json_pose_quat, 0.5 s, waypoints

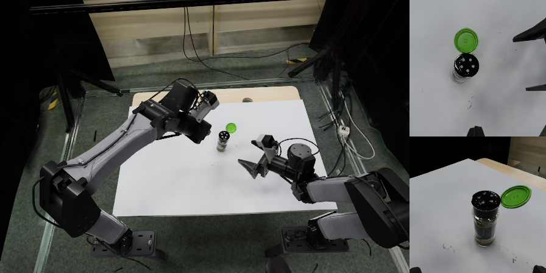R 275 -115 109, 57 78 -26, 80 -60 -6, 91. L 300 28 208, 25 -54 -80, -72 -66 22, 0. Camera -90 31 840, 51 1 -86, -2 -100 -2
{"right": {"position": [0.275, -0.115, 0.109], "rotation": [0.293, -0.718, -0.336, -0.535], "gripper": 0.091}, "left": {"position": [0.300, 0.028, 0.208], "rotation": [0.218, 0.882, -0.350, 0.230], "gripper": 0.000}}

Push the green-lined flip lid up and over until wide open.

{"right": {"position": [0.279, -0.116, 0.130], "rotation": [0.289, -0.695, -0.341, -0.564], "gripper": 0.092}, "left": {"position": [0.296, 0.033, 0.217], "rotation": [0.228, 0.881, -0.341, 0.237]}}
